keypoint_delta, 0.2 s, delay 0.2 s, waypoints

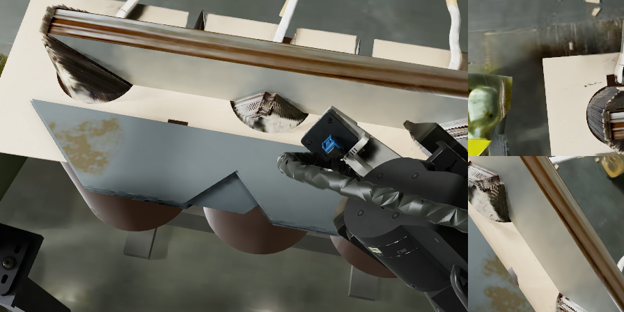R 131 502 217, -12 62 78, 65 -54 53, 69. L -299 393 476, 13 88 45, 96 0 -27, 93. Camera 705, 0 91 40, 100 0 0

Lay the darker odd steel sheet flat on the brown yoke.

R413580448525477533463443515
